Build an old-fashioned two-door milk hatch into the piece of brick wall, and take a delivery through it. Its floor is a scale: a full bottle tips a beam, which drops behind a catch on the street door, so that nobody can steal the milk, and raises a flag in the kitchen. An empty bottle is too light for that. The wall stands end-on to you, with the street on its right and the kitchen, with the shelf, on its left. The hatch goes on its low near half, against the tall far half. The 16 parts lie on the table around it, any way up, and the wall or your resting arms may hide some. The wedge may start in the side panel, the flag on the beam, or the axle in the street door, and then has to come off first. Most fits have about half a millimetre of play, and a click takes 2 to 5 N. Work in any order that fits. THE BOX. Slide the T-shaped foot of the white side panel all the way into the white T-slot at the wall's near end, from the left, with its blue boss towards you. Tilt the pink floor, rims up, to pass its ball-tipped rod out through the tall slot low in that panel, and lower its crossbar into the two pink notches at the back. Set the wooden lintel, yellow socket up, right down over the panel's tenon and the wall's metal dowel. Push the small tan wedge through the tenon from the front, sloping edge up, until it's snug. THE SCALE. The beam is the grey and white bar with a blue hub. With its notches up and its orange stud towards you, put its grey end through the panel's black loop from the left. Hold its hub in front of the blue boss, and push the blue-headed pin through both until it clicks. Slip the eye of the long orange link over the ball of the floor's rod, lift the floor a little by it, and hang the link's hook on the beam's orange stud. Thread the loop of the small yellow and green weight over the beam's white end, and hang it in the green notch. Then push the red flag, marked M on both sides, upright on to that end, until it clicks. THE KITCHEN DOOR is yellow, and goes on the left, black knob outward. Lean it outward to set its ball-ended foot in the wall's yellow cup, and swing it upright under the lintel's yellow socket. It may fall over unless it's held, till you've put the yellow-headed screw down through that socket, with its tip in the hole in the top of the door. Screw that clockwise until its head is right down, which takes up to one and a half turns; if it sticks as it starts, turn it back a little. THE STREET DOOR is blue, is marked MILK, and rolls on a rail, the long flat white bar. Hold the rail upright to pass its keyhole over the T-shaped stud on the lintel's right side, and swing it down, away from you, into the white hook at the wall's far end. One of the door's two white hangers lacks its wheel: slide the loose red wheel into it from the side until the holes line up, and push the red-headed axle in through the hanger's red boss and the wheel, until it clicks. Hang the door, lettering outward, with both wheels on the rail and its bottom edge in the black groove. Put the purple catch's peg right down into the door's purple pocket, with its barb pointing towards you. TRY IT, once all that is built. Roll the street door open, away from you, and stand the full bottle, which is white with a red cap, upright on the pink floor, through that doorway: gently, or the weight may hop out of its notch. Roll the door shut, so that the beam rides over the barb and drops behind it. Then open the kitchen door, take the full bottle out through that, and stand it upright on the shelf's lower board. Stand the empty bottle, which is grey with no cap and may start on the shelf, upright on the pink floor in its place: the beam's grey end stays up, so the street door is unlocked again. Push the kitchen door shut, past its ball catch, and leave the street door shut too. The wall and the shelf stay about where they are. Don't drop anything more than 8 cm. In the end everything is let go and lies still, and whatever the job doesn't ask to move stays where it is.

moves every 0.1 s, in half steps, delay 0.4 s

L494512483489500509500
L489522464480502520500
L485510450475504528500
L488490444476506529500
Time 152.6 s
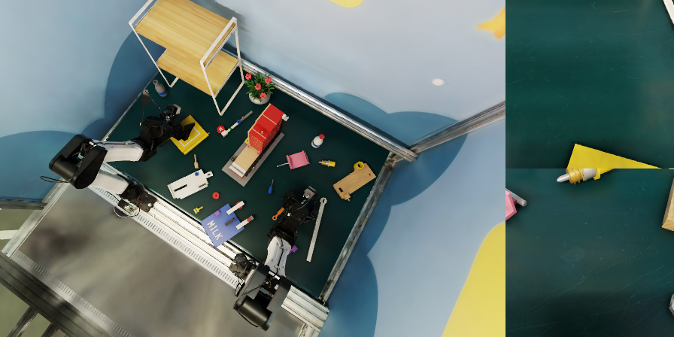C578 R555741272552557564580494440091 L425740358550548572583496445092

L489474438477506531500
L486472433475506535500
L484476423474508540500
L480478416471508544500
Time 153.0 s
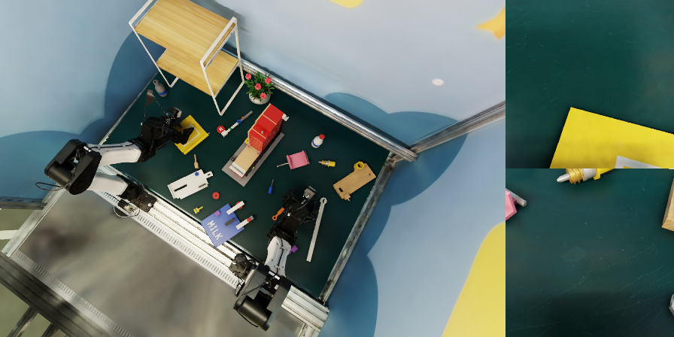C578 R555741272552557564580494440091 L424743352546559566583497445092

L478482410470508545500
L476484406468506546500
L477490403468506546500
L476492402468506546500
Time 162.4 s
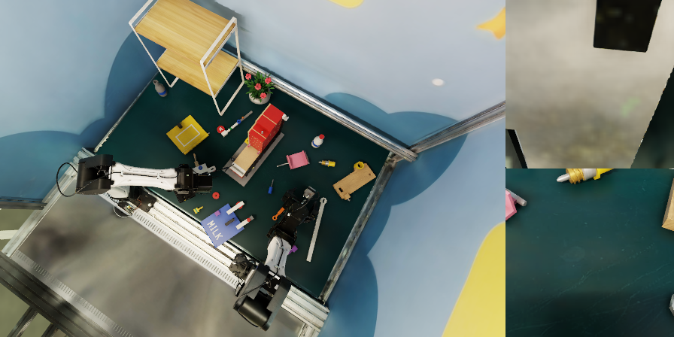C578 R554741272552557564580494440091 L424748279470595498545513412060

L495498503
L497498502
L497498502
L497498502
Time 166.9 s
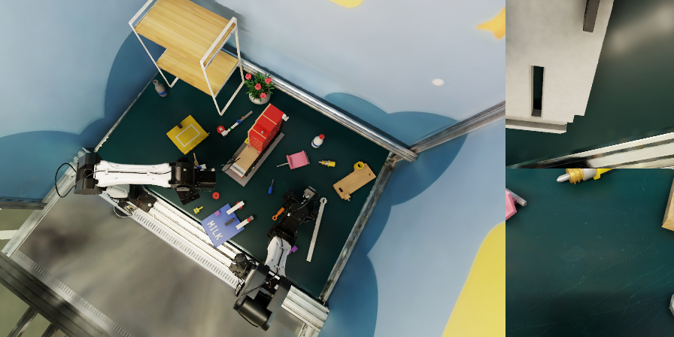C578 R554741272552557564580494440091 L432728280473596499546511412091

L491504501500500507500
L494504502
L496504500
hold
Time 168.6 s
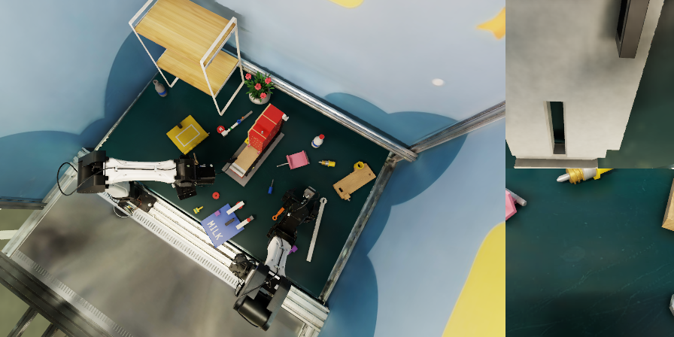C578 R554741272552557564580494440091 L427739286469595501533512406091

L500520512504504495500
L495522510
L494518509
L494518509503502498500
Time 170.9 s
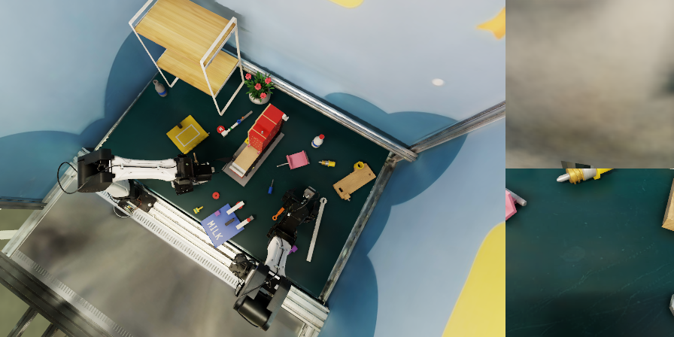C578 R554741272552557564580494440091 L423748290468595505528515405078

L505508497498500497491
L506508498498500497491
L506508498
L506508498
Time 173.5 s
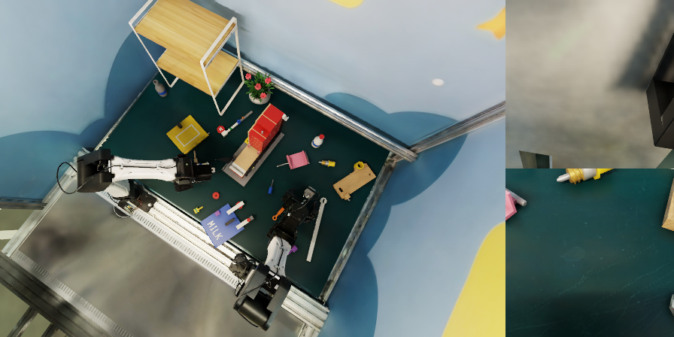C578 R554741272552557564580494440091 L423748290469595505528514405045

L497498499500500500531
L497498499500500500531
L497498499500500500517
hold
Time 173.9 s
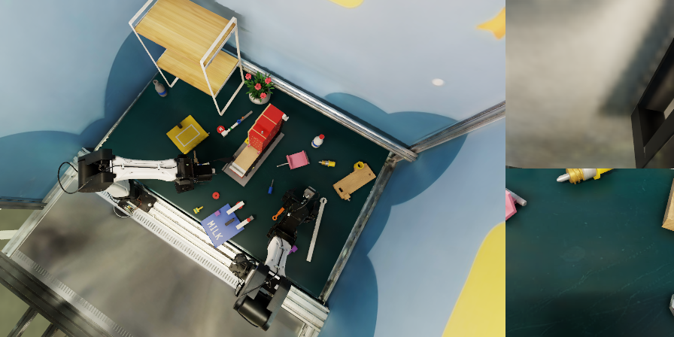C578 R554741272552557564580494440091 L424749290470595504528513405061

hold
hold
hold
hold
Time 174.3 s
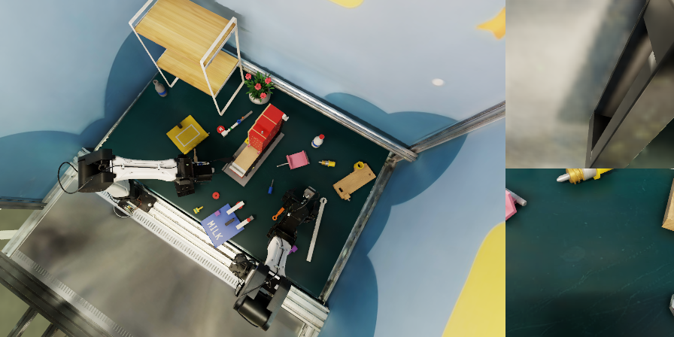C578 R554741272552557564580494440091 L424749290470595504528513405091

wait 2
L495474496500500504500
L493452493499500510500
L506434494499502506500
L523424495
L530428495501500494500
L529434493501500494500
L518454491
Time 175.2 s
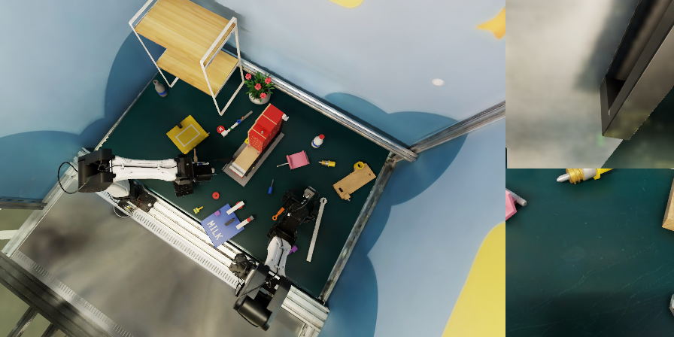C578 R554741272552557564580494440091 L422748289467594503527513405091

L509470492
L502482492
L505484492
L507486493
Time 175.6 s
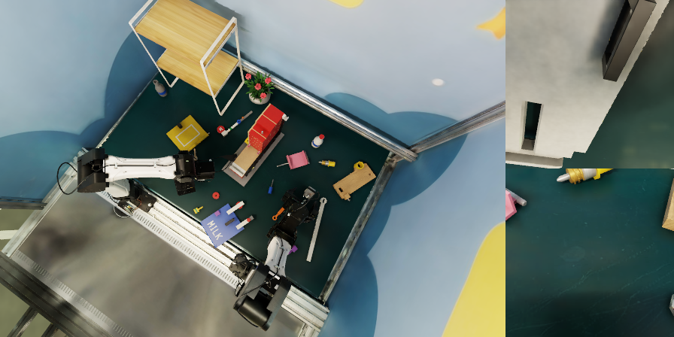C578 R554741272552557564580494440091 L427737290469595504527513405091

L510486494
L511488495
L508492497
L503496498
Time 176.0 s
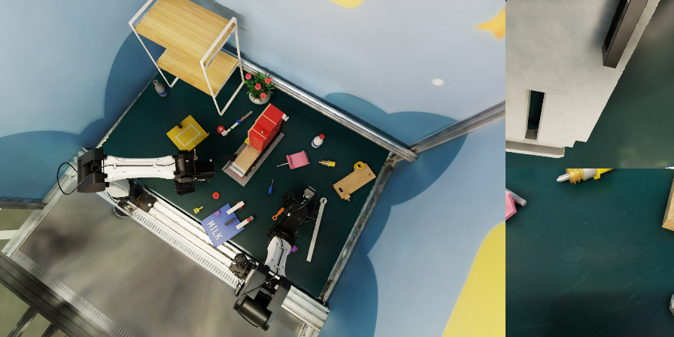C578 R554741272552557564580494440091 L427736290468595504527513405091

hold
hold
hold
hold
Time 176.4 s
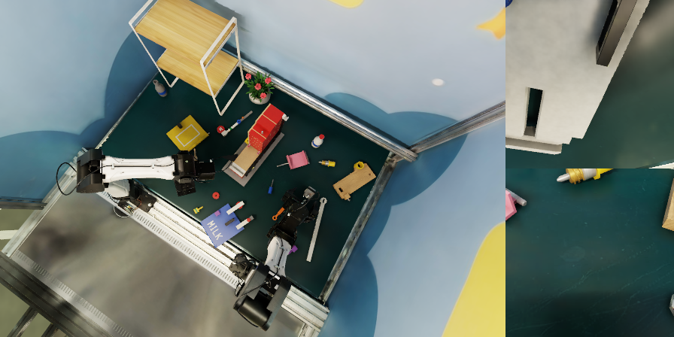C578 R554741272552557564580494440091 L428735289469595504528513405091

L504486500
L509472499
L511464498
L506466498
L496480498
L493492497
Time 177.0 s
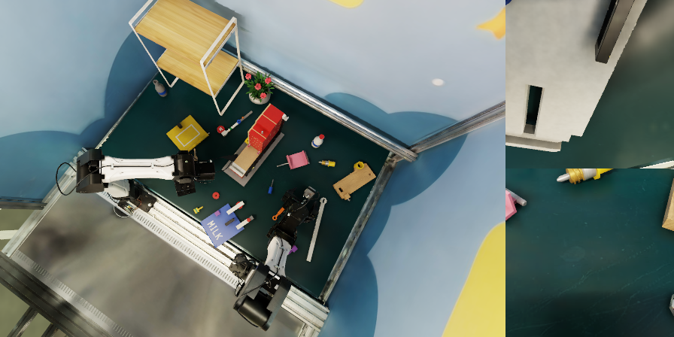C578 R554741272552557564580494440091 L429733289470595504528513405091

L492500498
L496504500
L498504501
L500504500
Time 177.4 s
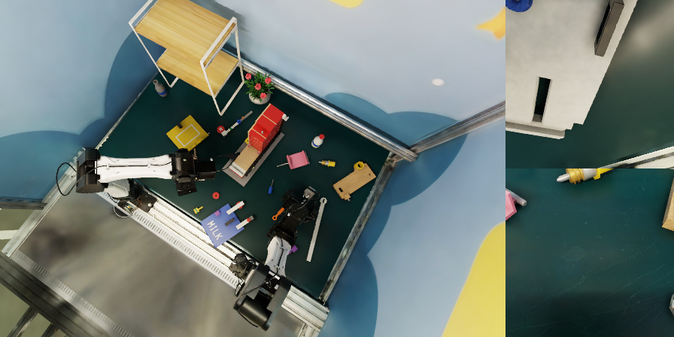C578 R554741272552557564580494440091 L431728289472596504528513405091

hold
hold
hold
hold
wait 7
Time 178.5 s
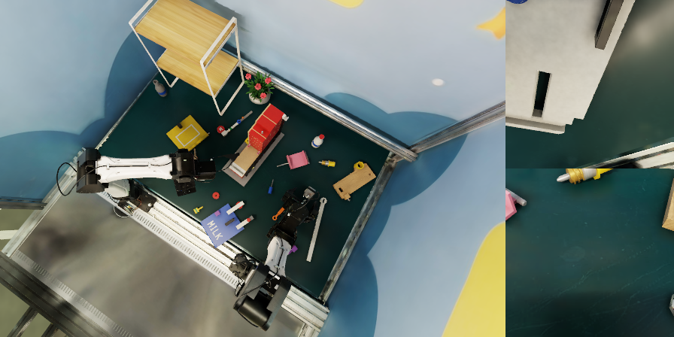C578 R554741272552557564580494440091 L430728288470595504528513405091

L500522519501518494500
L501542539504534491500
L491564553505544492500
L488564560505546490500
L497542547506538487500
L500532540506532487500
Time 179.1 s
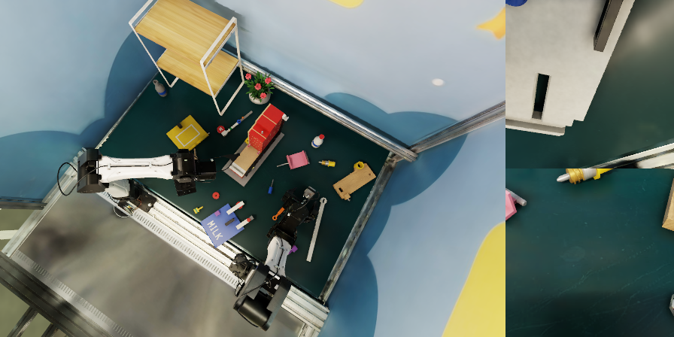C578 R554741272552557564580494440091 L430730289470595504525512404091

L501528535506528487500
L491530534506522491500
L494520528505516492500
L497516521505510492500
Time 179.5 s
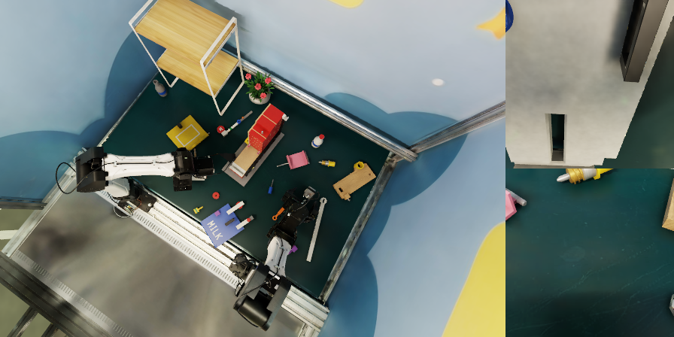C578 R554741272552557564580494440091 L426739294469595508510512401091

L496514517505506492500
L489516512504504495500
L490512511504502495500
L493510511504502495500
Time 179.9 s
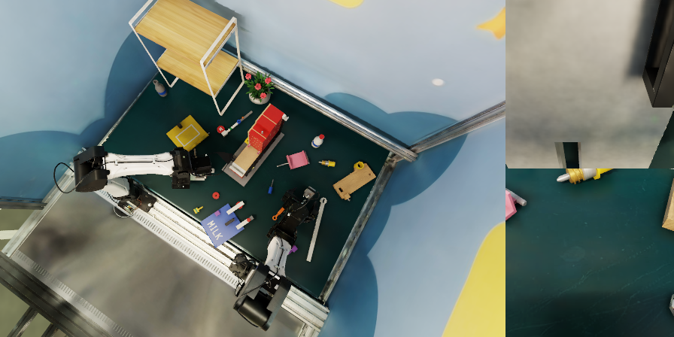C578 R554741272552557564580494440091 L425744298471595511500512401091

L493510511
L489514509502502496500
L488512510
L491508508
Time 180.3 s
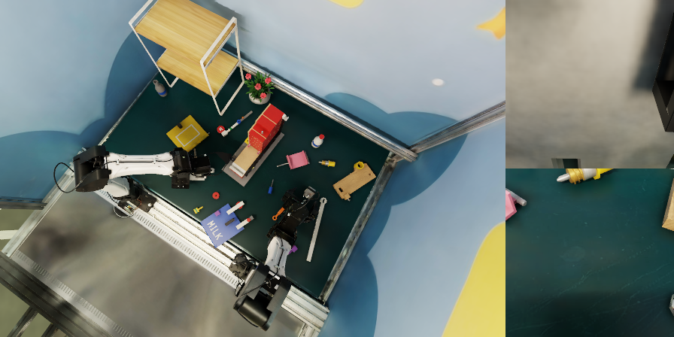C578 R554741272552557564580494440091 L423746298471595512499512401091

L493508507
L493506507
L493506507
L493506507
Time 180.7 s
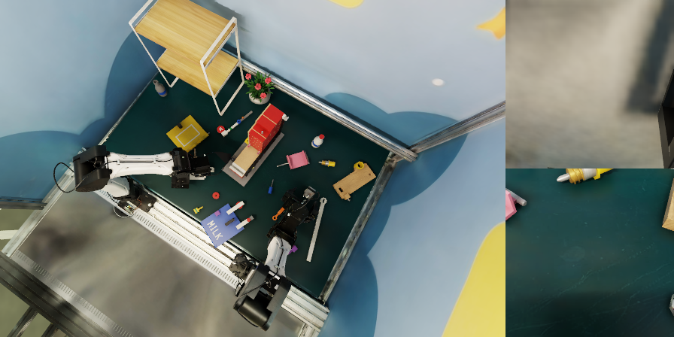C578 R554741272552557564580494440091 L423748298471595512499512401091

L493506507
L493506507
L494506506
L495506503
L497504502
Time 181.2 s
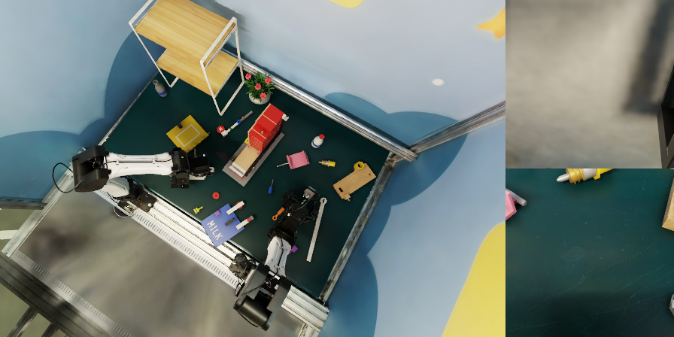C578 R554741272552557564580494440091 L423748299473595512499513401091

hold
L507498500
L504496500
L504496500
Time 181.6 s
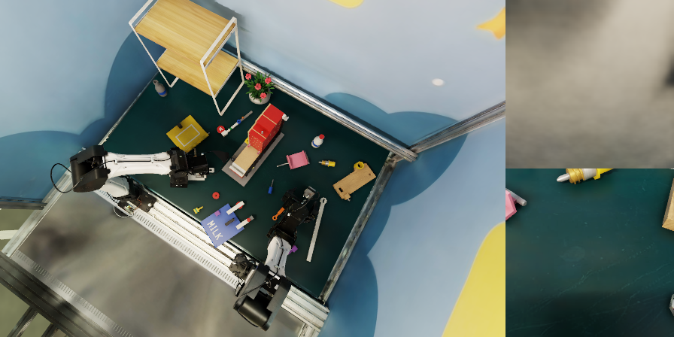C578 R554741272552557564580494440091 L421749299473595512499513401091

L504496500
L504496502
L504496502
L503498501
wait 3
L500498500500498500470
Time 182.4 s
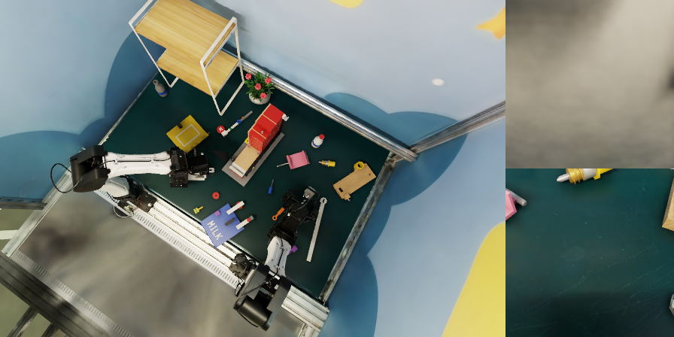C578 R554741272552557564580494440091 L421749300473595513499513401091

L500498500501498502470
L500500500501500502460
L497500499499500503460
L497500499499500503460
hold
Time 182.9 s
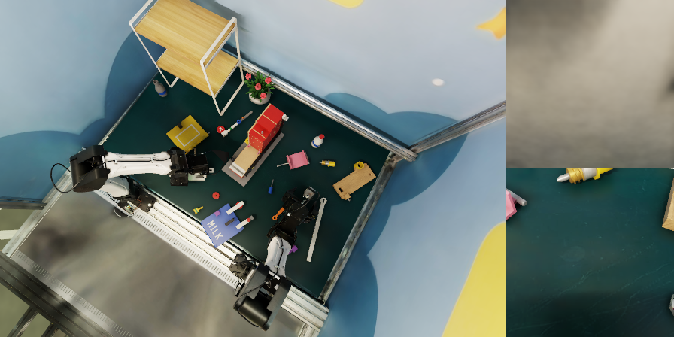C578 R554741272552557564580494440091 L422749300473596513499513401079

hold
hold
hold
hold
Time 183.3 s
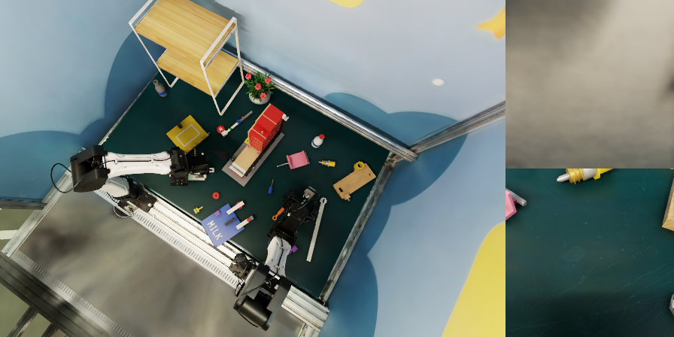C578 R554741272552557564580494440091 L422748300473595513499513401079

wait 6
R478496509502484496500 L502472499502496496490
R455490519503466493500 L504444500503494493490
R431488522505452490500 L525438506509488477490
R416482528506442487500 L542442511514484463490
R409476529508438486500 L550454516518482453490
R409474529509438485500 L558462517520480449490
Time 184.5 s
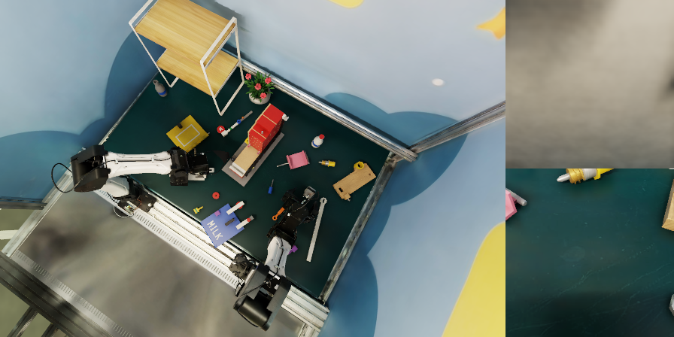C578 R554741272552557564580494440091 L421748300472595513499513401079

R406476527509436485500 L566464522521478444490
R403480523510436486500 L566466522522478441490
R403480523509436487500 L564468523522476441490
R402480522510436486500 L564466523524476440490
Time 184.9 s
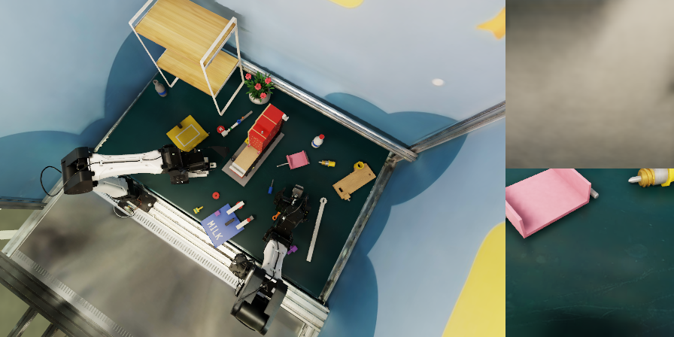C578 R545741274538555574591492460091 L425740301482597516506517402079

R403480519510436486500 L573464525524476437490
R405482515509438487500 L574460527523476436490
R407482514509438487500 L576460530524476433490
R407482514509440487500 L577458532524474430490
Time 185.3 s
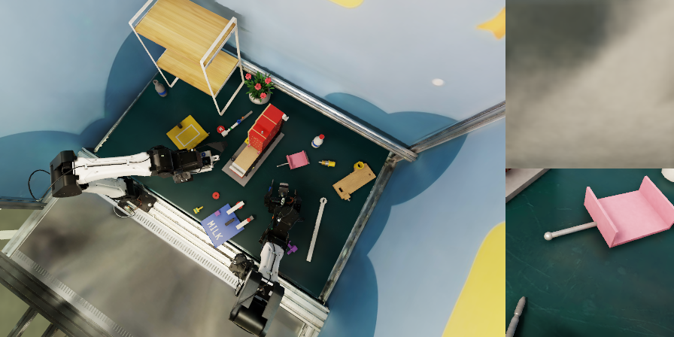C578 R531739278515551584599487490091 L433735303504597526522524405079

R410482515507440489500 L578458529524476430490
R411482516507440489500 L580454530525476427490
R413484515505440490500 L581450531524474426490
R410492512504440491500 L581448531524474423490
